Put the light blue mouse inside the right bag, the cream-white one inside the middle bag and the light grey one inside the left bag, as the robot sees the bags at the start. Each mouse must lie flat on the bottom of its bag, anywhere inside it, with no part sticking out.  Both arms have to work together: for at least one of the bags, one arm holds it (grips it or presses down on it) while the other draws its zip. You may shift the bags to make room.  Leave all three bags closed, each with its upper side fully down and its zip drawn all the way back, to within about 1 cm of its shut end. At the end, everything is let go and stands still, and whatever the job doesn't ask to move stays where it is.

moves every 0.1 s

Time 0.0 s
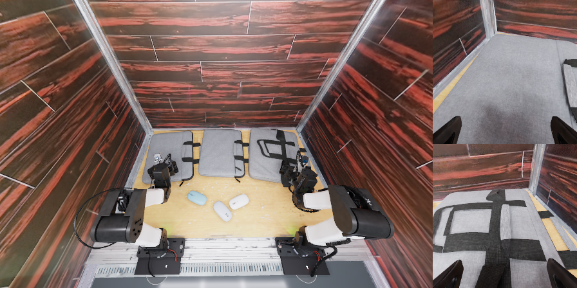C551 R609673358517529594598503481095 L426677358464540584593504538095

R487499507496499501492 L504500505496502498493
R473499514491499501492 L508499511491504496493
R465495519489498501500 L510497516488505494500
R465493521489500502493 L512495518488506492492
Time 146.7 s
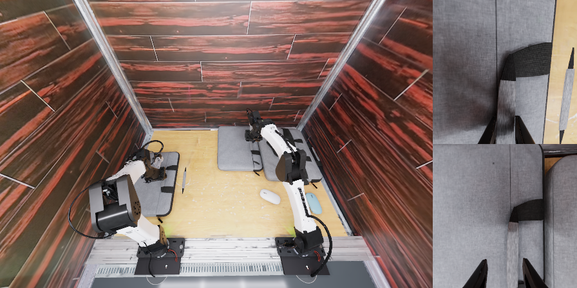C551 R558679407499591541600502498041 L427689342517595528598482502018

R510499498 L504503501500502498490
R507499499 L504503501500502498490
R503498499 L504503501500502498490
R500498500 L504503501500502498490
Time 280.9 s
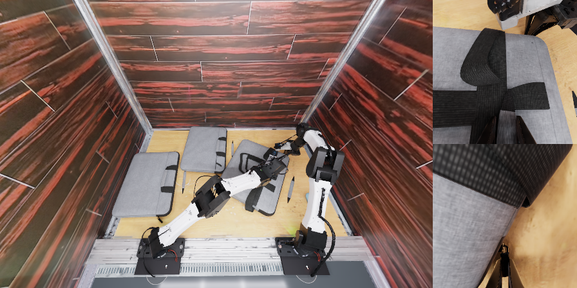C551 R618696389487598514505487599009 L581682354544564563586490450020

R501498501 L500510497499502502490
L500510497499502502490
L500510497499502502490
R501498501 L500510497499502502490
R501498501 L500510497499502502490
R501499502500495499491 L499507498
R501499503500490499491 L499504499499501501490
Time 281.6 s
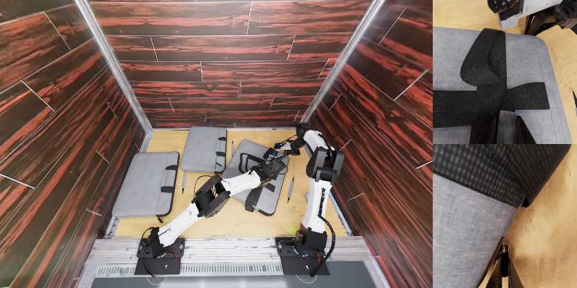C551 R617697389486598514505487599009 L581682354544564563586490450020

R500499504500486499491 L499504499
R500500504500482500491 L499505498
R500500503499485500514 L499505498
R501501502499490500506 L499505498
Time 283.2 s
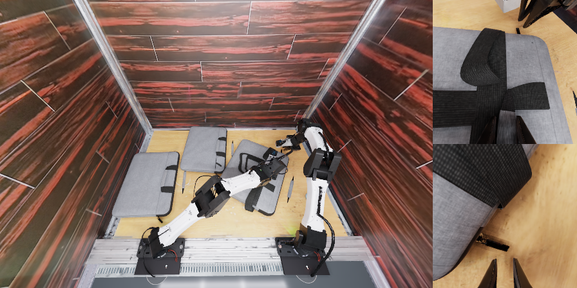C551 R616690395479596519488478597020 L580682355544564564586490451020

R509473477493507498500 L500505497
R511470468492513502500 L500504497
R513472459492519505500 L500504498
R516473455495524508500 L500504498
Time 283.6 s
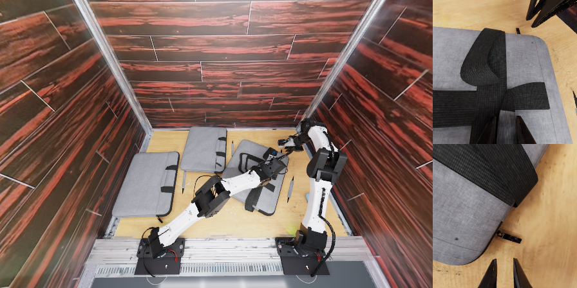C551 R616686387476596515497484599020 L580682355544564564586490451020

R518478457497527508500 L500504498
R517483462499528509500 L500504497
R516486468500527509500 L500504497
R514487468500527509500 L500504498
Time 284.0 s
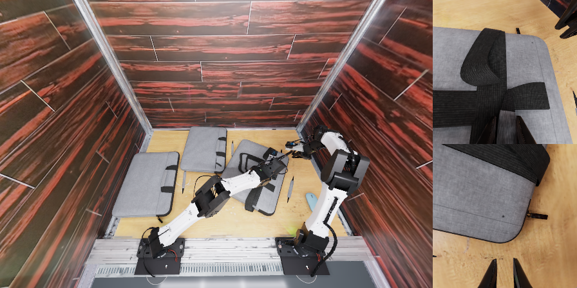C551 R621682374469593520523488596020 L580682355544564564586490451020

R514486468500527509500 L500504498
R514484466500528509500 L500504497
R514483466500528510500 L500504498
R514484466500527510500 L500504498
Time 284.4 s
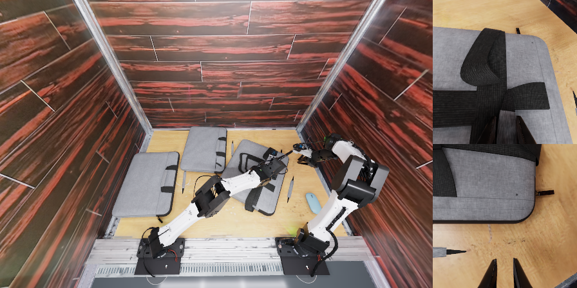C551 R624680364465590527545491589020 L580682355544564564586490451020

R512485466499527511500 L500504497
R510486465498527511500 L500504497
R508486463501526510507 L500504498
R507487461503526508507 L500504497
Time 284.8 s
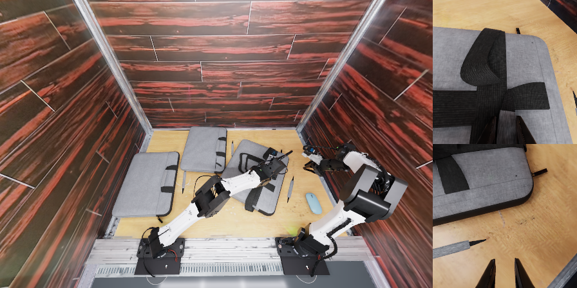C551 R627677353463585537567496574023 L580682355544564564586490451020

R506489459507525507513 L500504498
R507491461509525507510 L500505498
R507494462511525507514 L500504498
R506497463512524506510 L500504497
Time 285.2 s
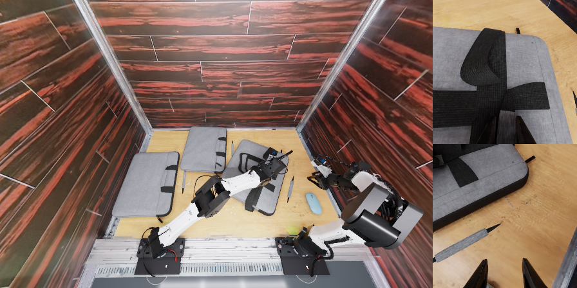C551 R628675338468578553584497555041 L580682355544564564586490451020

R505498463513523506515 L500504497
R505498464513523505510 L500504497
R506498464513523505514 L500504498
R506499463513523505510 L500504497
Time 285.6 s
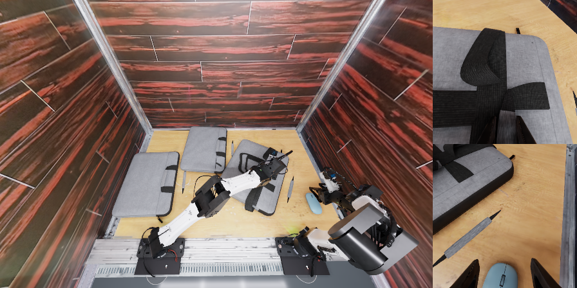C551 R629676322481566572596496529062 L580682355544564564586490451020

R505502463513522506515 L500504497
R504504467512520506510 L500504497
R501503477509514505505 L500504498
R500505482506508504500 L500504498
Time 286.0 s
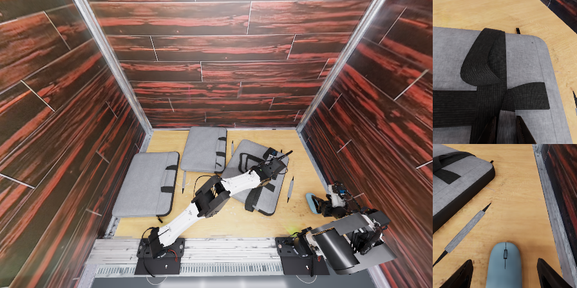C551 R630678312495556583600499507074 L580682355544564564586490451020

R500506484503504502500 L500504498
R499509484501502502500 L500504497
R496511485500501503500 L500504497
R493511488499500504500 L500504497
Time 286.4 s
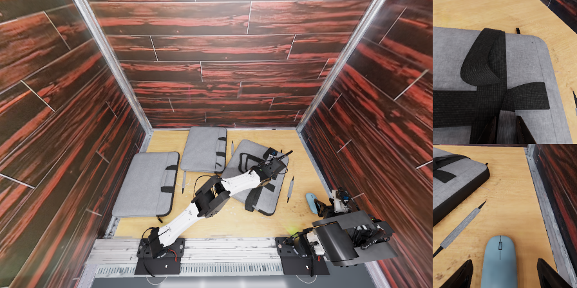C551 R632679308498552585600497503074 L580682355544564564586490451020

R492510489499500504500 L500505498
R492510490498501504500 L500504498
R492510490498501504500 L500504497
R492510490498501505500 L500504498
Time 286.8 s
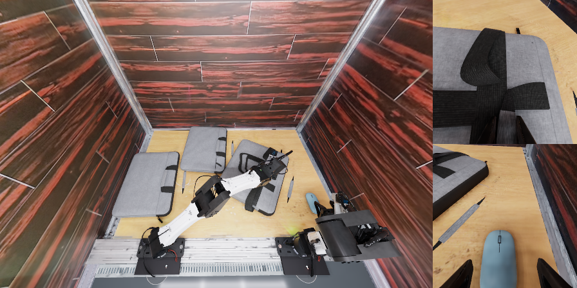C551 R633680305500551586600496502074 L580682355544564564586490451020

R493509491498501505500 L500505498
R493507494498500505500 L500504497
R492505496498500505500 L500504497
R492504497498500506500 L500504498
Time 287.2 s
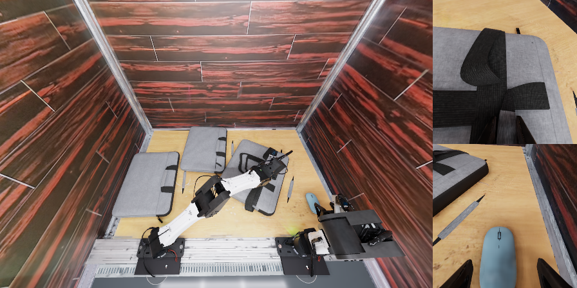C551 R633681304500551586600495502074 L580682355544564564586490451020

R493504497498500506500 L500504498
R493504497497501506500 L500504498
R494504498497501505500 L500504497
R497503498498501503500 L500504497
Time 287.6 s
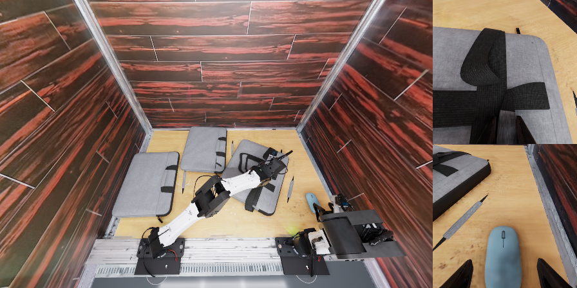C551 R631682304498551586600499503074 L580682355544564564586490451020

R499502498 L500504497
R499502498 L500504498
R500502498 L500504498
R501502499 L500504498
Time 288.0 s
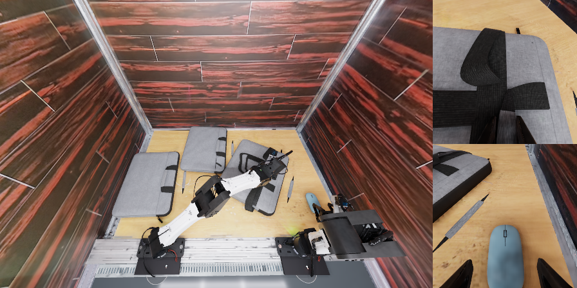C551 R631682303498552586600500502074 L580682355544564564586490451020

L500504497
L500504497
L500504498
L500504497
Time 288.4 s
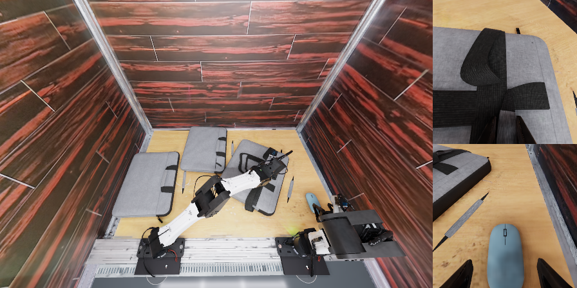C551 R631682303498552585600500502074 L580682355544564564586490451020

R501505498 L500494498498501499490
R501510497 L500483499496501498490
R500514495 L498471499494501494490
R499516495 L498459499492502490490
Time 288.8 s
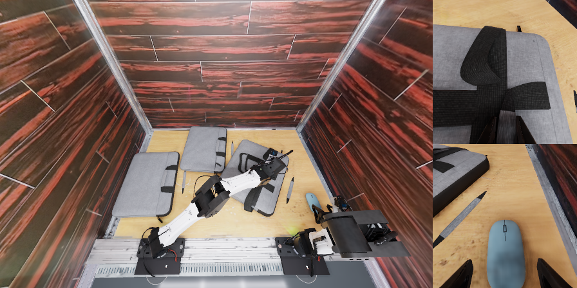C551 R630685302498552585600503500074 L580682354543567561586490450020

R500515496500498498500 L498448501491501483490
R501513497500498497500 L498437504490500478490
R502511498500498496500 L498427508490498473490
R502508499500498496500 L503428511494496473490
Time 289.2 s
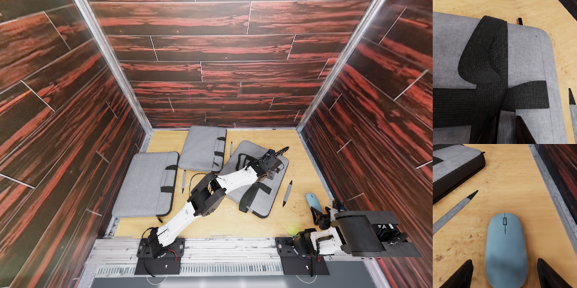C551 R630689301498552585600502500074 L576681351547573550583482447020

R501505500500498497500 L507429514498494475490
R501505500 L506425517498493473490
R500504500 L507429517500492475490
R499504500 L507430517501492475490
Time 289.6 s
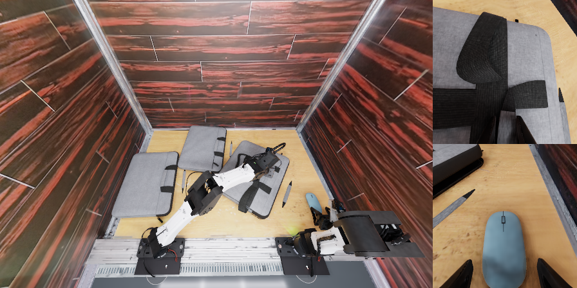C551 R631690301499553585600501501074 L575679350551573545582475448020

R499503500 L508431518503491477490
R499503500 L509430519504491477490
R498502500 L509429520505491477490
R498502500 L510429520505491477490
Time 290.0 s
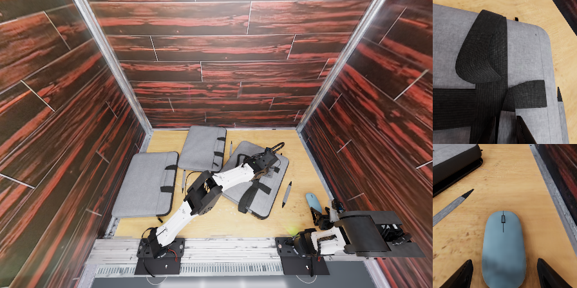C551 R631690301499553585600500501074 L575680350552574543581473448020

R499502500 L510428520506491477490
L510428521506491478490
L510427521506491478490
L510430520506491479490
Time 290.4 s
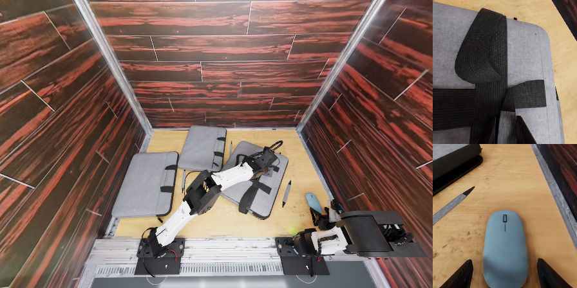C551 R631691301498553585600500502074 L574678351552574543582469452020

R500502500 L508428520506493477490
R500503500 L508430518506495477490
R500505500 L509436515506498478490
R500504500 L511447512508500482490
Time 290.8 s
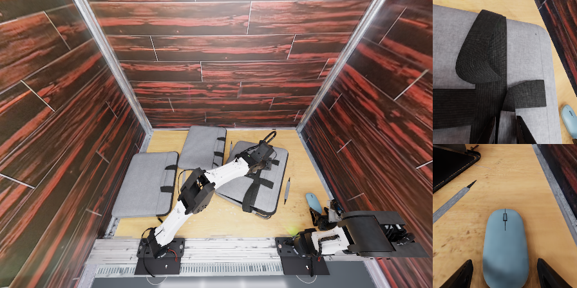C551 R630692301498553585600500502074 L571668353558570542581457461020

R501504500 L513454511509501483490
R501504500 L513457511510502484490
R501504500 L511457511510502485490
R500504500 L510455512510501485490
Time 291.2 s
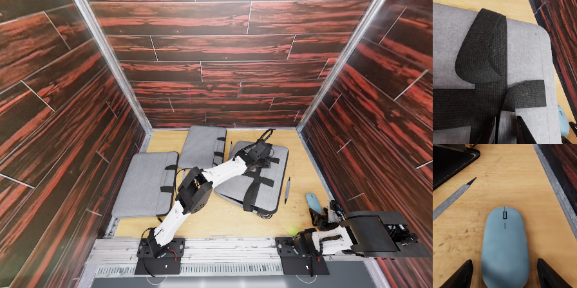C551 R631693301498553585600500502074 L571666354561568541579452463020

R500503500 L510456512510501486490
R500505500 L510459512510501486490
R500507500 L509462512510501486490
R501506500 L509464511511502487490
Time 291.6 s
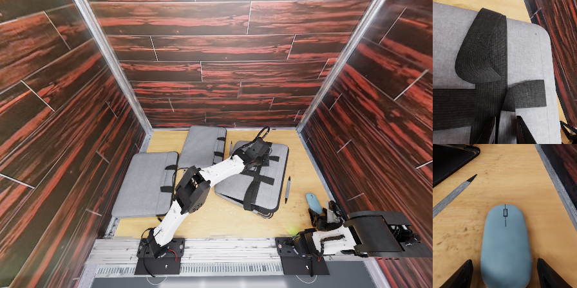C551 R630695301498553585600501502074 L570663355564566540577446465020

R501503500 L510465511511502488490
L512467510512501490490
L513469510512501491490
L513469510513501491490
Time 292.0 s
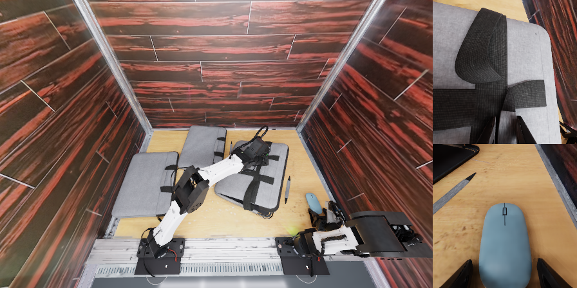C551 R631695301498553585600500502074 L569663355565565539576444466020

L513469510513501491490
L513470510512501491490
L513470509512502491490
L513470509512502491490
L513470509512502491490
L512471509511501491490
L511473508510501492490
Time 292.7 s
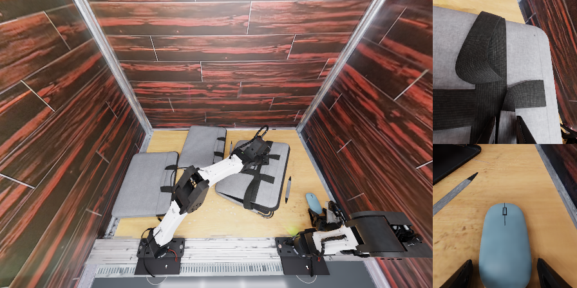C551 R631695301498553585600500502074 L570661356567562541574444464020

L509476507509501493490
L507480507507500494490
L506485506505500495490
L504491504503500497490
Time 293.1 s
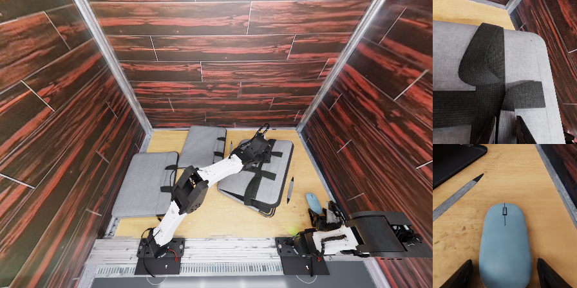C551 R631695301498553585600500502074 L572656357570557544572443460020

L502496501
hold
hold
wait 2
R500500500500500500495
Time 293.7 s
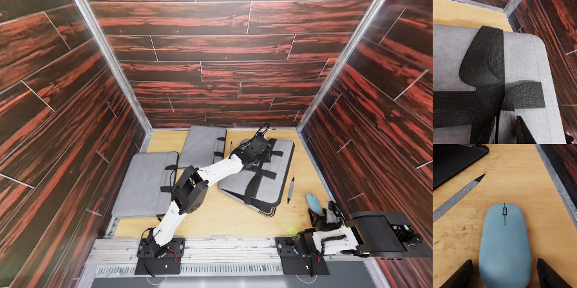C551 R631695301498553585600500502073 L572655358571555545571443459020

R500500500500500500495
R500500500500500500490
R500500500500500500490
R500500500500500500490
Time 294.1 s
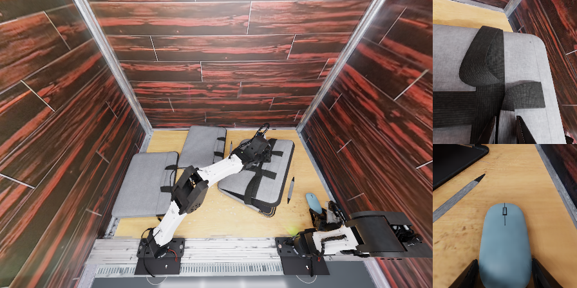C551 R631695301498553585600500502060 L572655358570555545571443459020

R500500500500500500490
R500500500500500500490
R500500500500500500490
R500500500500500500495
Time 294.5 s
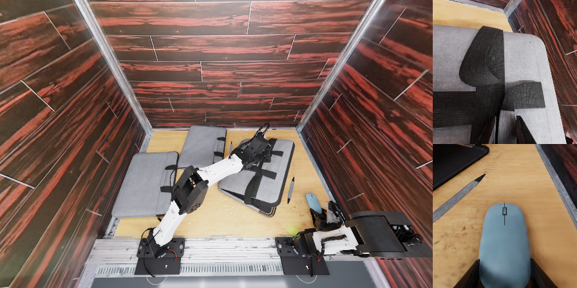C551 R631695301498553585600500502054 L572655358571555545571443459020

R500500500500500500495
R500500500500500500495 L500502499
R500500500500500500505 L500502499
L500502499
L500503500
L500503500
L500503499
L500503499
L499503500
L499503500
L500503500
L500503499
L500503500
L499503500
R500481501 L499503500
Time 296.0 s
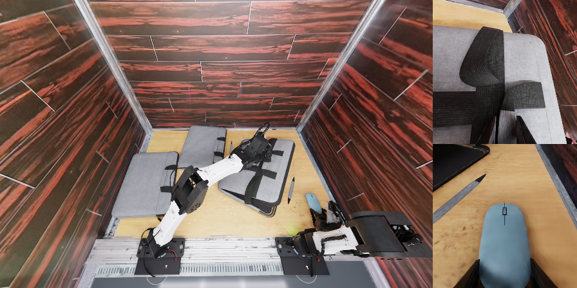C551 R630695301498553585600500502055 L572655358571555545571443459020

R499462501 L500503500
R489461510502496503500 L500503500
R477469519505491509500 L500503499
R462486527507487518500 L500503500
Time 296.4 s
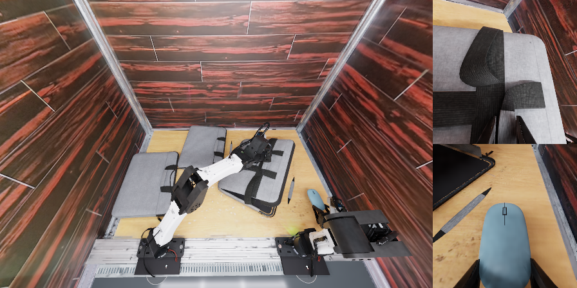C551 R628686304494553585600497509055 L572655358571555545571443459020

R459491531509487519500 L499503500
R467491528509490516500 L499503500
R469491529510490515500 L500503499
R473489531511490513500 L500503499
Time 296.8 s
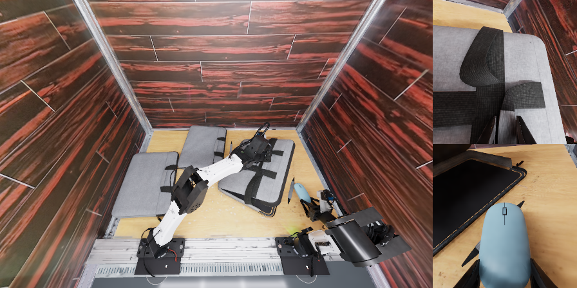C551 R616686311475548584597511522055 L572655358571555545571443459020

R476489529511491511500 L500503500
R478491532510492510500 L499503500
R480492536510493509500 L500502500
R487491532509495507500 L500502500
